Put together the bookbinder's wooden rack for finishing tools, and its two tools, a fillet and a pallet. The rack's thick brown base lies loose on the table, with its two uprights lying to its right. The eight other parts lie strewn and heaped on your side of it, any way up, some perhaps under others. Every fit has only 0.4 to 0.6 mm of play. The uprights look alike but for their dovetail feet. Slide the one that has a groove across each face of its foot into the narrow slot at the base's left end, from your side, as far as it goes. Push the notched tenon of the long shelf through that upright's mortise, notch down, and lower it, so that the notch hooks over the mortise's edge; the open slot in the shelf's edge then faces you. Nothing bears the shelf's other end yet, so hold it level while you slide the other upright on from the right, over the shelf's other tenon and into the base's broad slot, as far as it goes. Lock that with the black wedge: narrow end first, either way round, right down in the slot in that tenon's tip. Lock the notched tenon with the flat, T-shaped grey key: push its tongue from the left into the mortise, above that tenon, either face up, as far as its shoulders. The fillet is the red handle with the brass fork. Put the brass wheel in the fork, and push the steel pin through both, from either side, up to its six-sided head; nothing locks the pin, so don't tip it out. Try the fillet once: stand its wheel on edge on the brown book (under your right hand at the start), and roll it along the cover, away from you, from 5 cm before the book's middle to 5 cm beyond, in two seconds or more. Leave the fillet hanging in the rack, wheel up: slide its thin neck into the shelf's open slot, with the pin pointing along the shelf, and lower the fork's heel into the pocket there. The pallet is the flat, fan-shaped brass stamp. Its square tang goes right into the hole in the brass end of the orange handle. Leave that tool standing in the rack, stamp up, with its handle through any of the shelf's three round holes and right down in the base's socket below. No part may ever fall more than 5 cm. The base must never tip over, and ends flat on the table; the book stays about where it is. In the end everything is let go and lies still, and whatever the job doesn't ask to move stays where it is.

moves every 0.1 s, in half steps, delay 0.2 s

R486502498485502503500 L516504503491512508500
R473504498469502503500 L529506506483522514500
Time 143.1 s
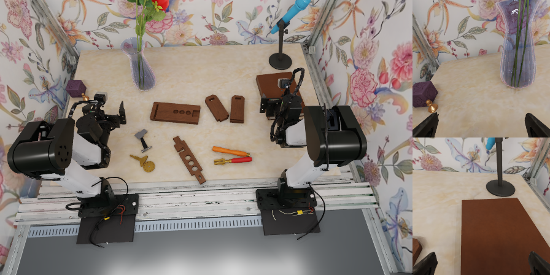C562 R567684397503532595600494499094 L409678385496513599598519502094

R464500499458504504500 L542506509478534520500
R463502498451508506500 L551506514474540525500
R469524487441512505475 L555520509467542527500
R471540476434512505475 L556530505463542526500
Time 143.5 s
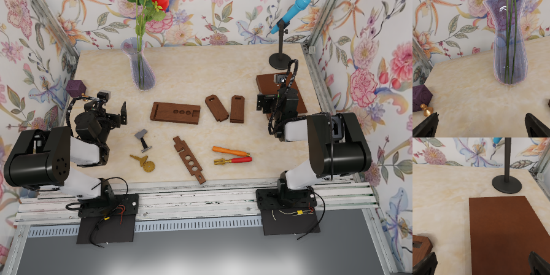C562 R561681399501543590600496501094 L413677386506519598596525489094

R473538473434512505486 L556532502463544526500
R472534471435512503500 L557532501463546526500
R472536471435512503500 L561528499463546526500
R470536467433512502500 L561522496464546527500
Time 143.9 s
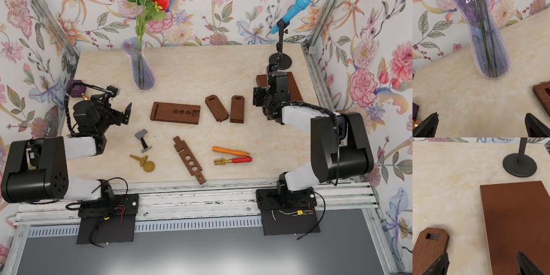C562 R554683399501569573600499500069 L420680388521538590587534465094

R471530466436512501500 L559520495465546526500
R470526464436512501500 L556522492465546526500
R468522463436512501500 L556530492463546526500
R467522462436510504500 L556532489463546526500
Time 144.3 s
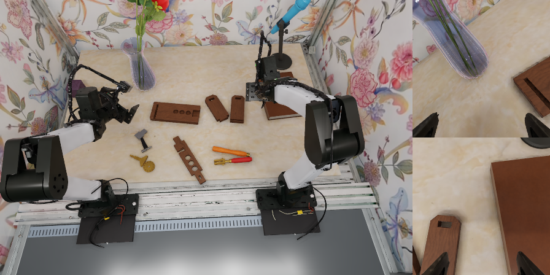C562 R548685399502586551600499497069 L428681390532554578573538443094

R464520459436510504500 L554528488464546525500
R463518456436508504500 L551524485464546525500
R461514457435508503500 L551522485464546525500
R462512455434508505500 L553522484464546525500
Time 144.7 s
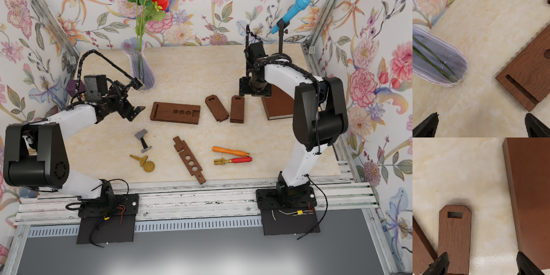C562 R543687399502595530600500494069 L434683391538568563558536427094

R462510452434508505500 L549522481462544523500
R463510448432508503500 L546524479462542523500
R468534442438508503500 L541522479463542526500
R472558437443506502500 L539522478463542526500
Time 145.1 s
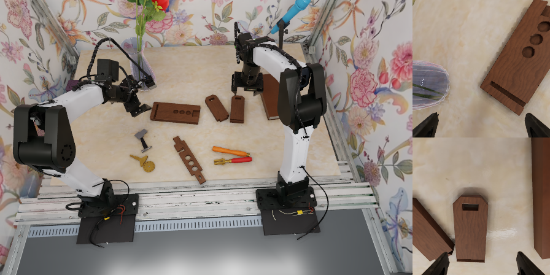C562 R536688401499600506600501491069 L442685393540581543537529412094

R486550439456506500500 L539520478463542526500
R493526455470504498500 L537520474461542528500
R497500472484504500500 L536520473461542528500
R498492480490502499500 L533520470460542529500
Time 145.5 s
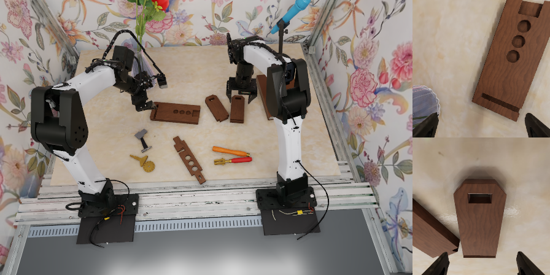C562 R533697395498599486599500489069 L451686395536591521512518402094

R497492482490502499500 L523528467465532523500
R500492482491502498500 L511534462470524517500
R500494484493502499500 L502534460476516514500
R500500487494502498500 L502528470482512509500
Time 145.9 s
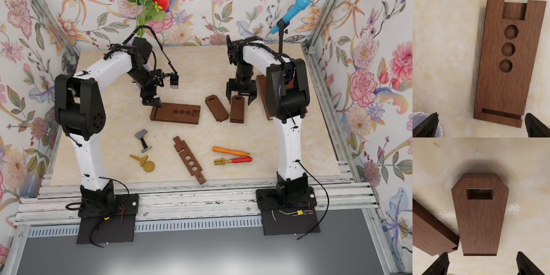C562 R532696394498599484599500489069 L456689395529595508497509400094

R499500492 L507520482488510505500
R500502497 L510518485489508504500
L509518486489508504500
L509520486489508504500
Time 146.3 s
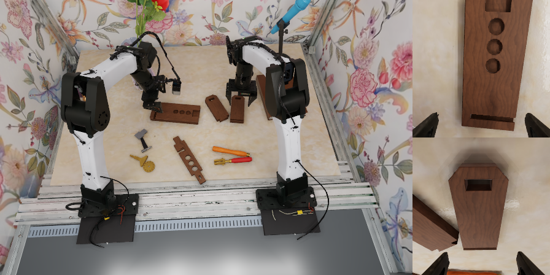C562 R532695392499598482599499488069 L456693393526597502493504400094

L506516487489506504500
L505510488490506502500
L503504487492504501500
L503502487492504501500
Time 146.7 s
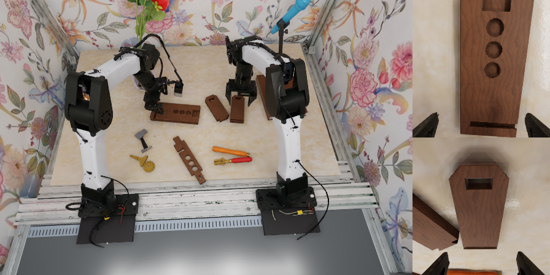C562 R532695393499598482599499488069 L457695393525597500491502400094

L502502486492504501500
L502502486492504501500
L503504487493504502500
L503504490494502501500
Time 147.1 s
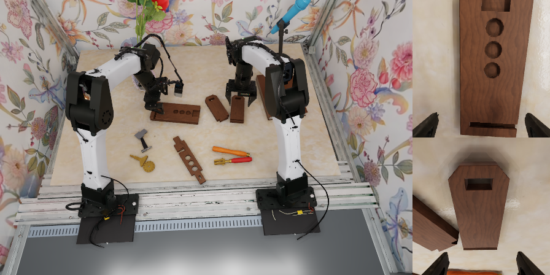C562 R532696393499598481599499488069 L457695393525597499491501400094

L502502494
hold
hold
hold
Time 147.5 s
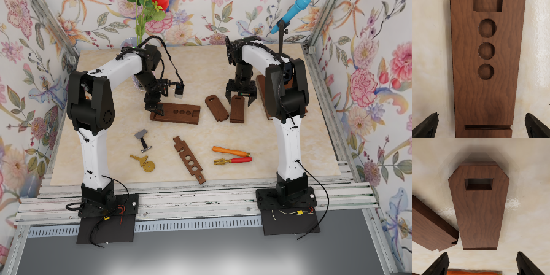C562 R532696393499598481599499488069 L457696391524597496489498401094

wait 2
R498516499500500503500 L504510498
R495530496 L508518496501502498500
R495536493 L508520496
R496538489497500503500 L509528492
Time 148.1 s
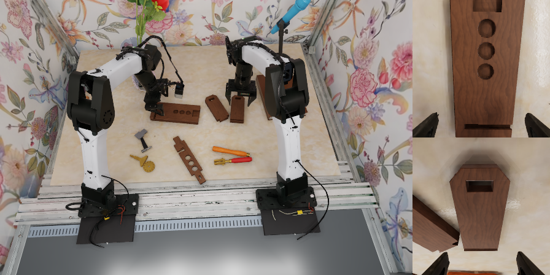C562 R532697393498598483599500488069 L457696391524597496489499401094

R496534489 L511530491
R496532489 L511530491501502498500
R496526492 L508524494
R496524492 L507518495
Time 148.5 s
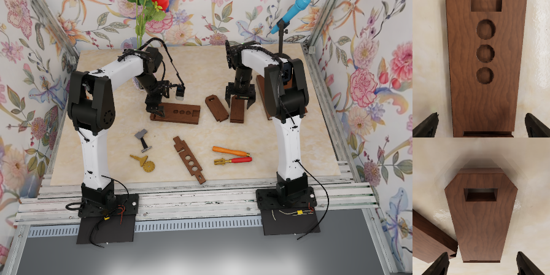C562 R532701393497598483599500488069 L458699390524597496488499401094

R496526489 L504512498
R499528486 L504508498
R499526486 L504508495
R499520486 L504508495
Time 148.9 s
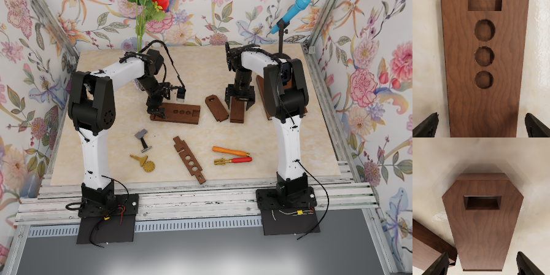C562 R532704393497599483599501488069 L459700391524597497488500401094

R497514487 L502508494
R497510487 L502506494
R497510487 L503502497
R499510486
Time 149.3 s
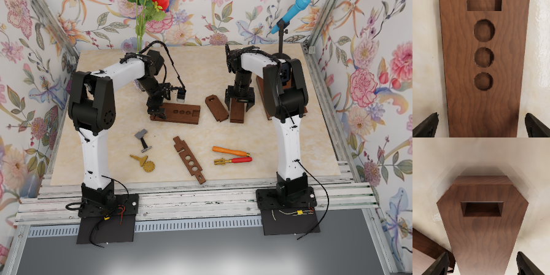C562 R532705393497599484599501488069 L459701390524597496488499401094

R499510486 L502496501
R499508486
R499504492
hold
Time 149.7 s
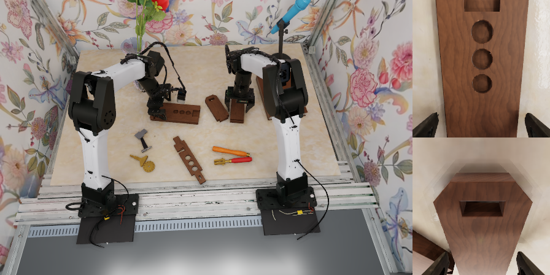C562 R532706392497598482599501488069 L459701390524597497488500401094

hold
hold
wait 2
R500500500500500500460 L500502500
R500500500500500500460 L501508498
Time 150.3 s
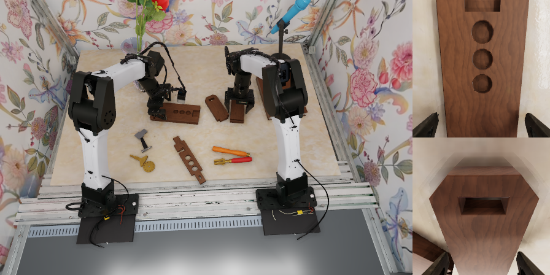C562 R531706391497598482599501488069 L459701390524597497488500401094

R500484500500500500460 L503512500
R500470500502500501460 L504514501
R500460500502500501460 L505512504
R500460500 L503510503
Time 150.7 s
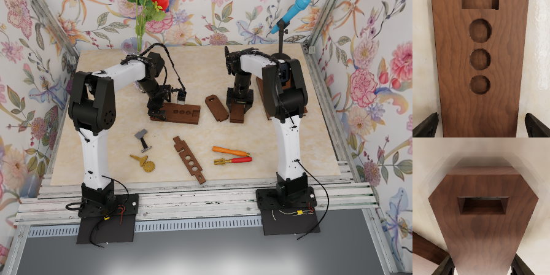C562 R531706391497598482599501488056 L459703389524597496488499401094

R500454503 L503510503
R499452504 L502510501
R498448506 L503512500
R498446506 L503514500
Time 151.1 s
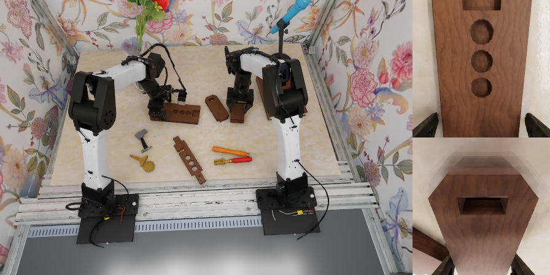C562 R532705391497598480599500488056 L459703390525597497488500401094

R498446506 L503514500
R499444504 L502512501
R500448503 L502512501
R499452504 L501512498
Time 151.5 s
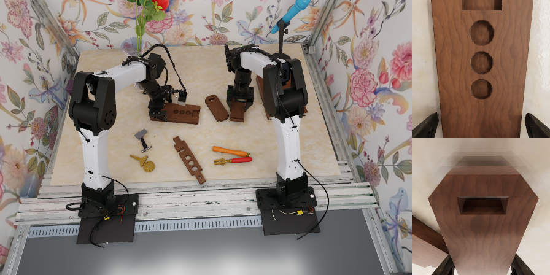C562 R531702391497598480599500488056 L460704390525597498488501401094

R499456504506498502490 L501512498
R499456507506498502490 L501512498
R499458507506500502490 L500510500
R499460507509500502490 L500510500
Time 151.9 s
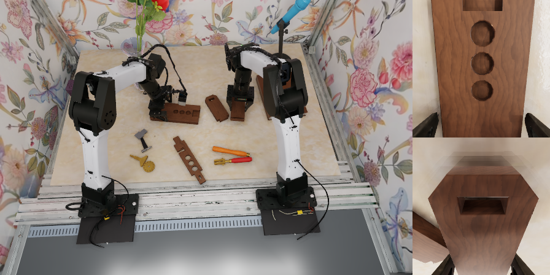C562 R531701390498598479599500488056 L460704390525597498488501401094

R499468504506500502490 L500508500
R500476503
R502488501
hold
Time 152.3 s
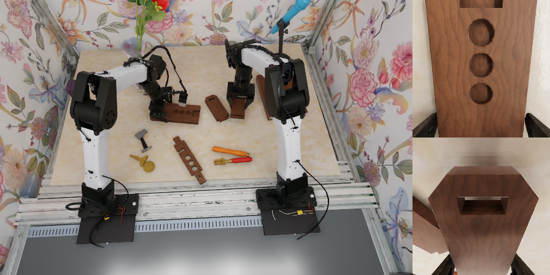C562 R531696391497598482599501488056 L460706390524597497488500401094

hold
hold
hold
L499498502502500501460
L500498500502500501460
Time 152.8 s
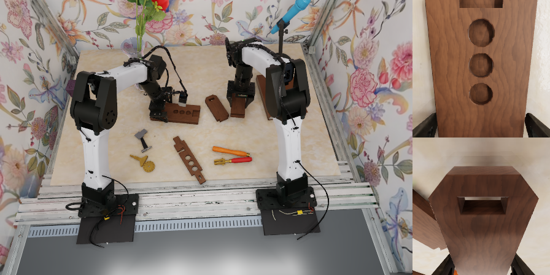C562 R531696391497598481599501488056 L460706390524597497488500401094

L500498500502500501460
L500498500500500500460
L500498500500500500460
L499492504502494501490
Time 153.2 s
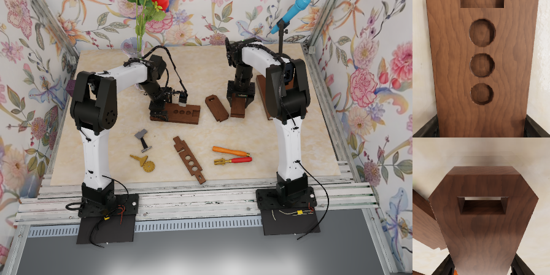C562 R531696391497598481599501488056 L460706390524597497488500401084

L496488507502486501490
L497488513502478501490
L496488517502468501490
L492488522502462501490
L489488525502460501490
L489490522502462501490
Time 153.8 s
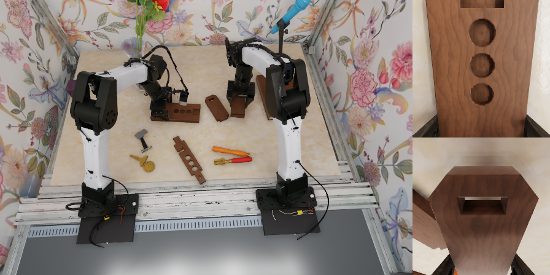C562 R531696391497598481599501488056 L461705391524597499496500400084

L488490524503464500490
L486492520503472500490
L487494515504480501490
L485496511503486503490
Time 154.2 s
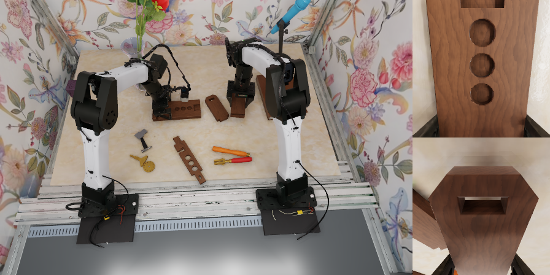C562 R531696391497598482599501488056 L461705392525597501509499400084

L484498510503488503490
L485498508503488503490
L484498507503490503490
L484498507503490503490
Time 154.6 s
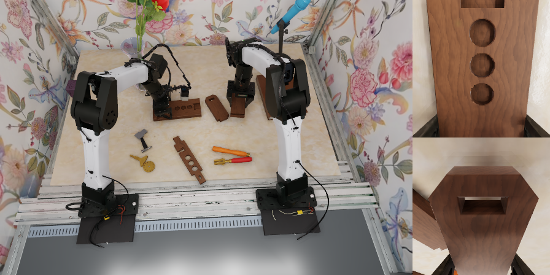C562 R531696391496598482599501488056 L461705392525597502510499401084

L484498507502490504490
L484498507502490504490
L484498507500492503490
L485498506500492503490
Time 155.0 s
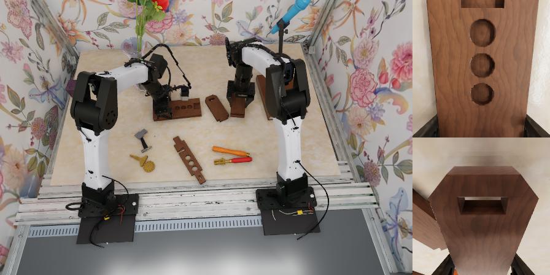C562 R531696391497598482599501488056 L461705393525597502511499401084

L485498506500494503490
L486498504
L486498504
L487498503
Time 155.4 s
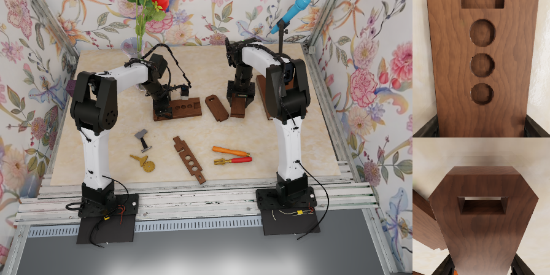C562 R531696391497598482599501488056 L461705393525597503514499401084

L489498504
L494498501
hold
hold
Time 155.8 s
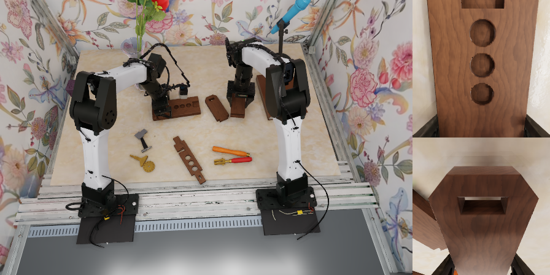C562 R531696391497598482599501488056 L460705394525597504516500401084

hold
R472494487508492509490 L500498500
R445490475517484520490 L500500500500500500490
R444484477517484520490
R424474488525480529490 L500500500500500500514
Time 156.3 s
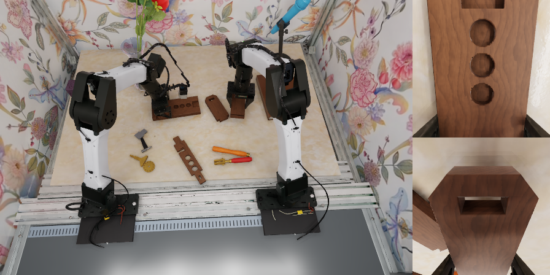C562 R530698388495598481599503490056 L460705394525597504516500401084

R413474501531480534490 L500500500500500500510
R435484500524484528490 L500500500500500500510
R427482504527482530490 L507470495498500493500
R415480508531480534490 L509440492499502492500
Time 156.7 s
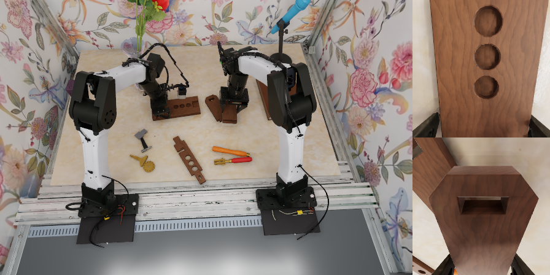C562 R519695383484598490599517502056 L457706394521598504518500402093

R408478501533476535490 L492422478496492483500
R399472502535472539490 L480410471495484475500
R419472513530478533490 L485430472493484474500
R419472516531478534490 L483452455487480468500
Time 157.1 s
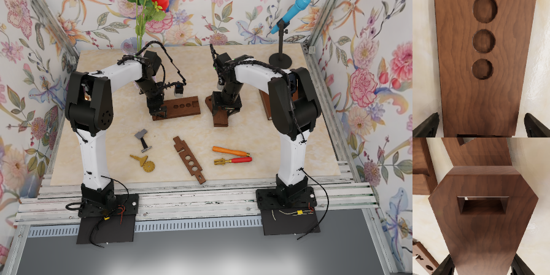C562 R509695380473596497595527514056 L453698393522597505522500402093

R414470512533476535490 L485472443480476465500
R406468507538472539490 L477478431476470460500
R395462504539468543490 L473470436480468455500
R394458508541466545490 L476470441483466455500
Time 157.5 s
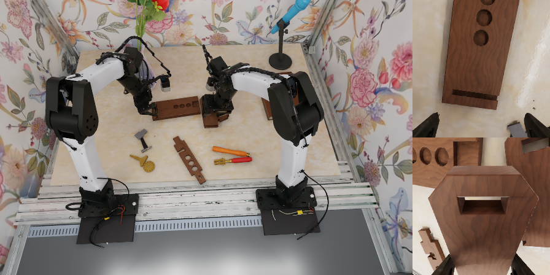C562 R499694378461592503589537528056 L444692385531595503536491407093

R396454512542466546490 L479476444484468453500
R398452513542466546490 L481486445484468453500
R399450512544466544490 L481492445484468453500
R410450514541470542490 L489494457489474457500
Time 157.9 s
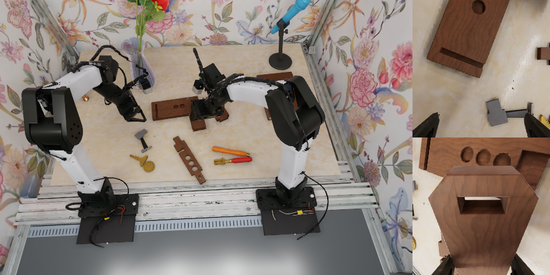C562 R487693375446584508576545547056 L434690376545589503553477418093

R423452514536474538490 L499494470495480462500
R436456514531476534490 L504494480497484466500
R442458514530478530490 L504496483499486467500
R434462507533474533490 L491504477498480465500
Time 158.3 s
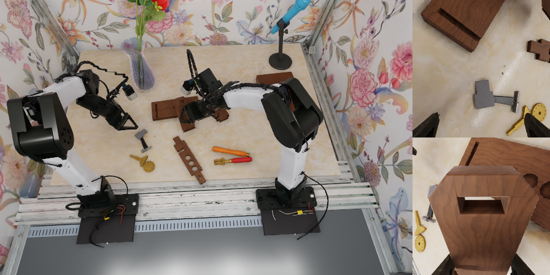C562 R478691375434574510563548561056 L428692368555583504561463430093

R425466502537468536490 L479514466496474461500
R438474503530474530490 L488508477500482466500
R445478506527478527490 L505496497506492474500
R452480507524480525490 L523486514513502482500
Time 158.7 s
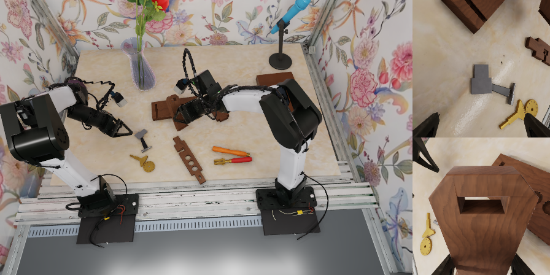C562 R471688374425565510550546574056 L421695361563577508567451444093

R454484506525480526490 L528486513511506483500
R452486501524478525490 L527488512509506486500
R453486500524478525490 L525488511509506486500
R455484501525478526490 L522490508507504488500
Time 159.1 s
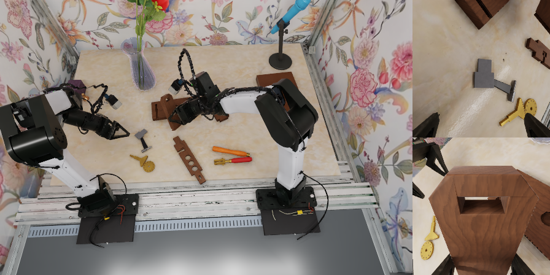C562 R467687374420559509541543580056 L421695361565575510566451443093

R456482500525478526490 L515494507505502491500
R459484499525478526490 L509496505502500494500
R459484499525478526490 L506500502
R460484498525478526490
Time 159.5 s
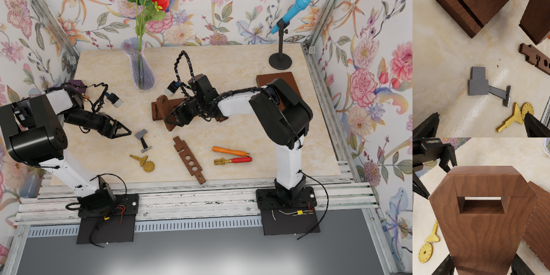C562 R463687373415552506530540587056 L423693362568572512563450440093

R461484496525478526490 L500504497
R464486496525478526490 L500504497
R464486496527478527490 L500504497
R467488496528478526490 L498504499
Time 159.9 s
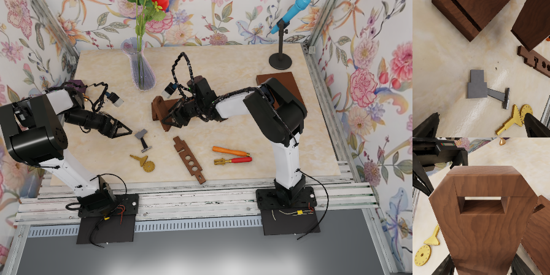C562 R459687372411545503520534592056 L424693363569571512562450440093

R470488496528478526490 L498504499
R470486496526478525490 L498504499
R473488495525478526490
R474488497525478526490
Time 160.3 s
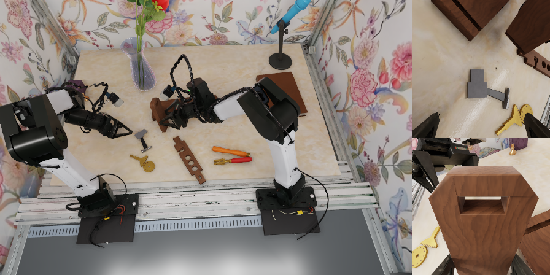C562 R456687372408538499510527596056 L424693363569571512562450440093

R474488499527478527490
R475484502529478527490
R475484505531478528490
R475482508531478528490
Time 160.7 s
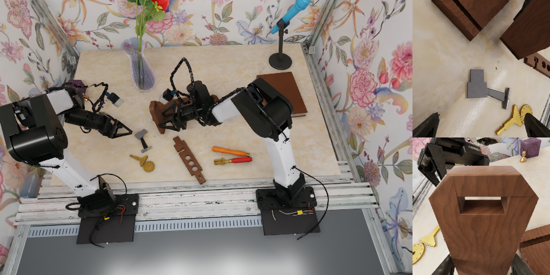C562 R455690370406532493500521598056 L424693363569571512562449441093

R475484511532476530490
R480484512529480527490
R486482514525486523490
R491478514519490518490
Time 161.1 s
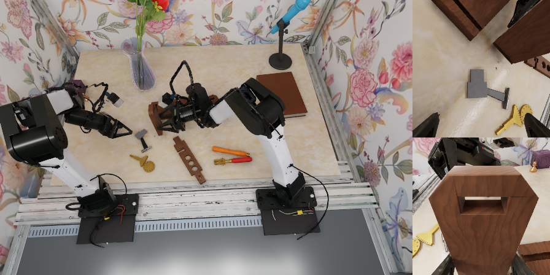C562 R452691369404525485488511599056 L424694363569571512562449441093

R491476514516494516490
R491478514513496513490
R494484513511498512490
R495488512508498509490
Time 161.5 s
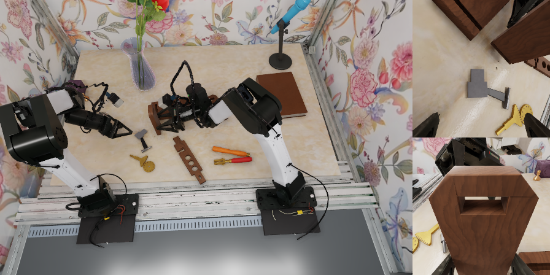C562 R451690369404522484485507599056 L424694363569572512563449441093

R498492509505500507490
R497494503
R499496502
hold
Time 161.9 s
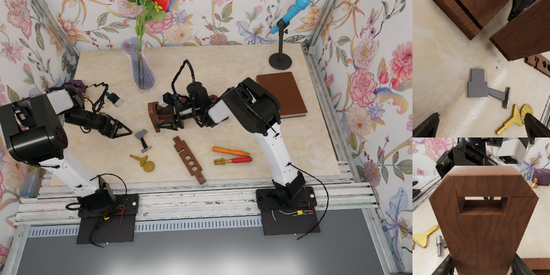C562 R451689371403519484484503599056 L424694363569572512563449441093

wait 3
R499510504
R499514507
R498518509498500499490
R499516510
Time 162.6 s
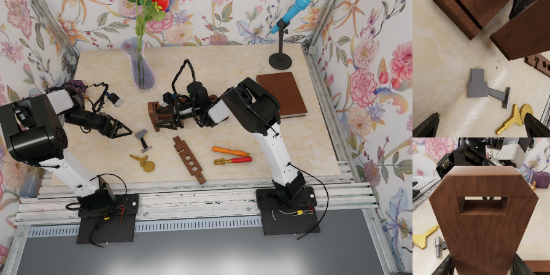C562 R451689371403518484484502599056 L424694363569572512563449441093

R501514511502498501490
R501512511
R501510508
R502504504
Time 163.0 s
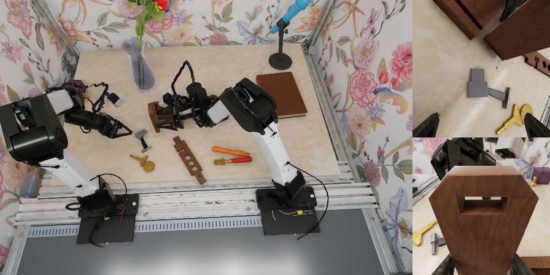C562 R450692373403519483484503599056 L424694363569572512563449441093

hold
R502496501
R500496503
R500496503
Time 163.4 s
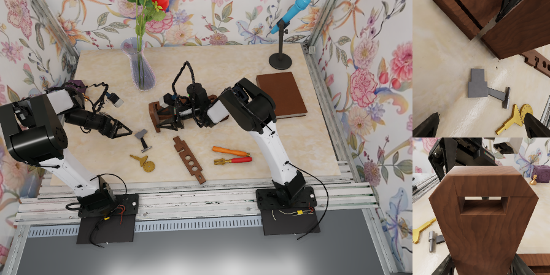C562 R451693373403518483483503599056 L424694363569572512563449441093

hold
hold
hold
hold
R497500503501500498490
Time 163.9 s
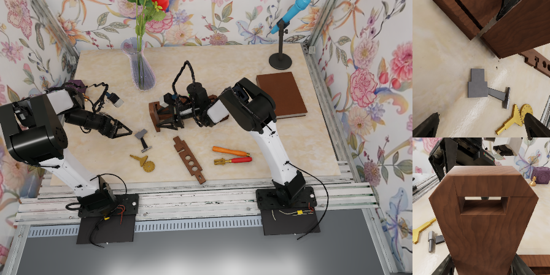C562 R451693373403518483483502599056 L424694363569572512563449441093

R498498506501500496490
R498500506
R500504503497502495490
R503506500497502495490
